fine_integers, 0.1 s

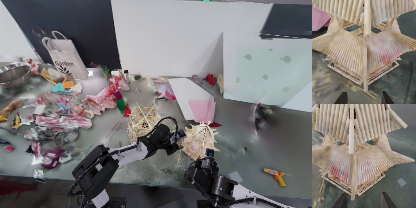R 201 -207 129, 85 -21 -49, -20 -98 6, 42. L 283 -93 115, 25 -80 -54, -95 -32 3, 40. Camera -51 44 849, 64 0 -77, 3 -100 2
20111,-20730,12925,25726,-2187,14950,4171,28277,-9253,11494,19145,-13571,10161,4037

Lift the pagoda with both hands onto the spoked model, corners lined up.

21233,-19538,12324,26370,-2291,15225,4159,29093,-10982,12445,18906,-13508,10522,4120
